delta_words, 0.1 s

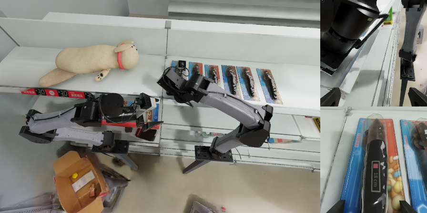R 90 526 434, 5 62 78, 100 1 -6, 61. L -4 492 268, 93 27 25, 20 19 -96, 90. Camera 842, 1 86 51, 100 -1 0

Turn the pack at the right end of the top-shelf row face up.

R right 1 up 1 tipaway 0 close 40 L right 1 up 4 tipright 1 open 1
